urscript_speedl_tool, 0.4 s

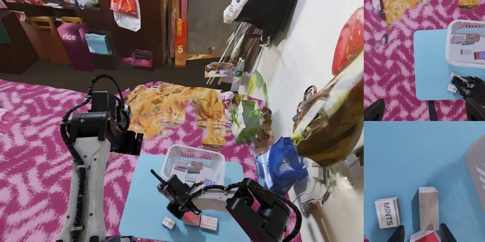R 2 859 299, -24 95 22, 58 -4 82, 41. L -170 531 376, 6 90 44, 99 -1 -12, 94. Camera 934, 2 73 68, 100 -3 0

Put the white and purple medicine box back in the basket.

speedl(in_tool([-0.025, 0.007, 0.037, 0.00, 0.01, 0.03]), a=5) # right
rq_move(143) # right
speedl(in_tool([0.000, 0.000, 0.000, 0.00, 0.00, 0.00]), a=5) # left
rq_move(0) # left
